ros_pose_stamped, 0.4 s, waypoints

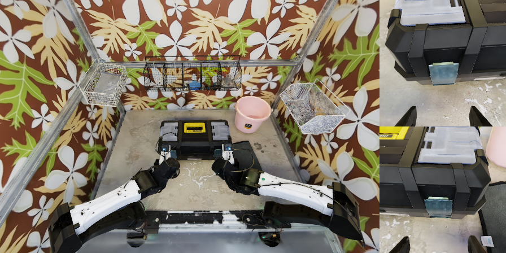R 241 -105 171, 82 5 -57, 5 -100 -1, 55. L 239 161 163, 80 -7 -60, -8 -100 1, 55. Camera -110 45 874, 62 1 -78, 0 -100 -2
right_pose: {position: {x: 0.2408, y: -0.1048, z: 0.1714}, orientation: {x: -0.886, y: -0.021, z: -0.463, w: 0.019}}
right_gripper: {position: 0.0555}
left_pose: {position: {x: 0.2388, y: 0.1606, z: 0.1626}, orientation: {x: 0.894, y: -0.034, z: 0.446, w: 0.020}}
left_gripper: {position: 0.0545}

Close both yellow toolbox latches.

right_pose: {position: {x: 0.2321, y: -0.1078, z: 0.1637}, orientation: {x: -0.892, y: -0.039, z: -0.449, w: 0.010}}
right_gripper: {position: 0.0561}
left_pose: {position: {x: 0.2365, y: 0.1647, z: 0.1619}, orientation: {x: 0.894, y: -0.031, z: 0.447, w: 0.007}}
left_gripper: {position: 0.0553}
